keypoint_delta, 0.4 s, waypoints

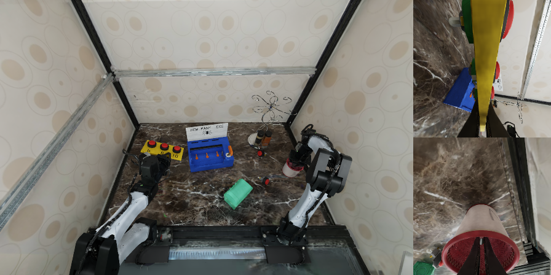R 490 807 478, 3 100 4, 92 -1 -39, 7. L -202 686 467, 17 34 93, 27 -92 28, 8. Camera 883, -1 76 65, 100 1 0

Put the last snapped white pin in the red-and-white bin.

R499515504483501499509501489 L500500500498507498502493502
